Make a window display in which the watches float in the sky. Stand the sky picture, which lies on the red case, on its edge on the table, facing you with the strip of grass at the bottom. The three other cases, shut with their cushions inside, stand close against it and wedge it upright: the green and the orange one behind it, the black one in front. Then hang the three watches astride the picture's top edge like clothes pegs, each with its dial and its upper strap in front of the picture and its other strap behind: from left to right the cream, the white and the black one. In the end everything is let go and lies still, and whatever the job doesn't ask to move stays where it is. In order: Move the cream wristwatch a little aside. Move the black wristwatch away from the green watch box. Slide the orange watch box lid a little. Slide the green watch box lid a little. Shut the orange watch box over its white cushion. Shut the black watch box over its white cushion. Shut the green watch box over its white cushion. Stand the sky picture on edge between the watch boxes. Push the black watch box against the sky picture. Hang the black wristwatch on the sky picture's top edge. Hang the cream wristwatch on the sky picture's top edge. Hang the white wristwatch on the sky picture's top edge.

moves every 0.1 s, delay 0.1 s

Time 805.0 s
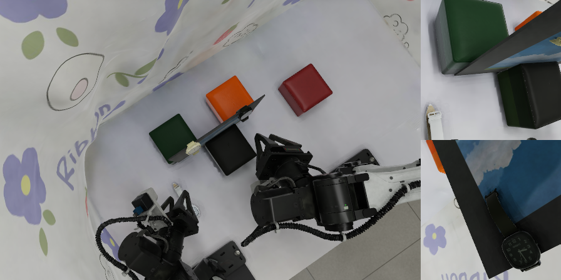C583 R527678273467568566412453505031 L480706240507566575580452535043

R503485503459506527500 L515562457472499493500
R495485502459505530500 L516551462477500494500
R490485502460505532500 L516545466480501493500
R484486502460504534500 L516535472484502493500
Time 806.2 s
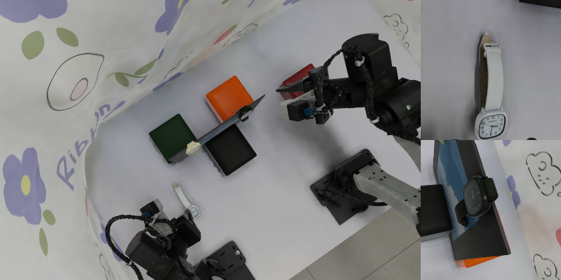C583 R534676294420559504478464591031 L480726226505585552577464552043

R486484520471493533500 L512506493497502495500
R488487517476492528500 L507503496498501497500
R491489516480492524500 L504501498
R493491511485493519500 L502500500
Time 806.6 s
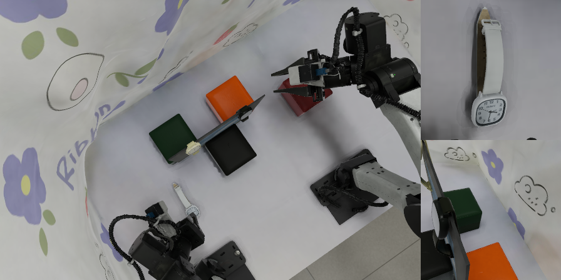C583 R531676301407537492486486598031 L483728224509587548576462552043

R494491508489494516500
R496491503493494512500
R497491502495495509500
R498493502496496507500
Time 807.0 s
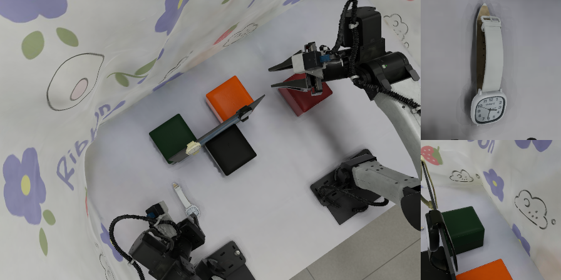C583 R530676304404526487484492598031 L483729224510587548576462553043

R498493502496497506500
R499494502496497506500
R499494502496497506500
R499496501497497505500
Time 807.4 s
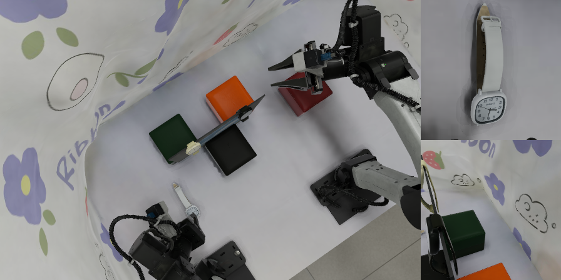C583 R530675304404524485483493598031 L483729224510587548576462553043

R499496500498498503500
R500497499
hold
hold
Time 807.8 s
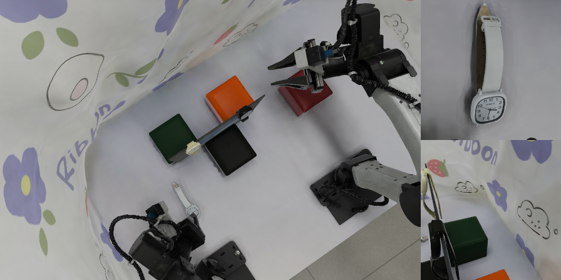C583 R530674304404520483482495598031 L483729224510587548576462553043

hold
hold
L498503506
L496506512
L493513523
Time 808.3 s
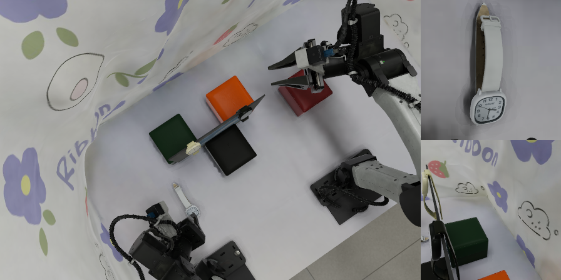C583 R530674304404520483481495598031 L484729224511587548576462552043

L486518534
L484520533502498503500
L483520529503496506500
L484514522504496507500
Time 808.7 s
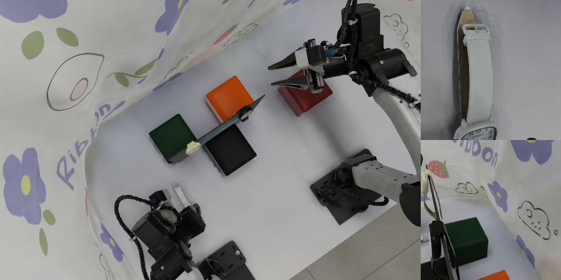C583 R530674304403520483482495598031 L485736230518588543575459552043

L485509519505497507500
L485507519506498507500
L485506519507499508500
L485506519507500508500
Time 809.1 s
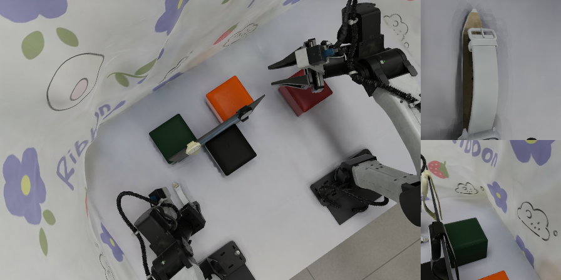C583 R530674304403520483482495598031 L485737231517589543573460555043

L485505518507500508500
L485505518507501508500
L485505518507501508500
L485505518507501508500
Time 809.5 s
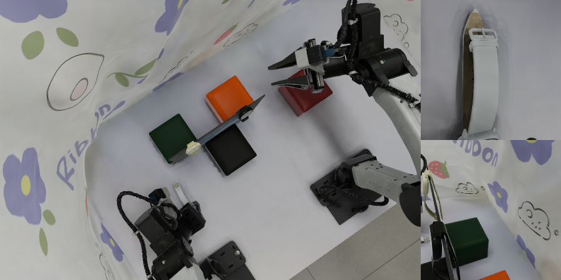C583 R530674304404520483482495598031 L485737231516589543573460555043

L485505518507501508500
L485505518507501508500
L485505518507501508500
L485505518507501508500
L485505518507501508500
L485505518507501508500
L500500500500500500500
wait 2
L500502500
L500503500
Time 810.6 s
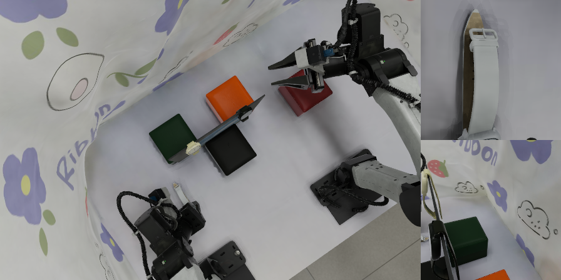C583 R530674304404520483482495598031 L485737231516589543573460555043

L497498501501501501500
L494494502503502503500
L489495510504504505500
L484496518505505507500
L485501519505505507500
L485503520506504508500
